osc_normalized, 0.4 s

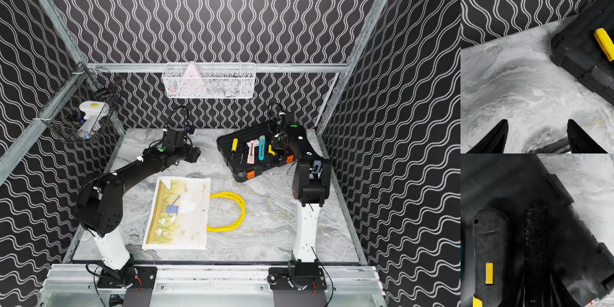R 564 -314 94, 49 -6 -87, -13 -99 -1, 25. L 481 107 152, 69 -28 -67, -38 -92 0, 59. Camera -120 -68 882, 62 1 -78, 1 -100 0

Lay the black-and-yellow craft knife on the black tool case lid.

[-0.023, -0.007, 0.248, -0.010, -0.111, 0.005, 0.18, 0.000, 0.000, 0.000, 0.000, 0.000, 0.000, -0.29]
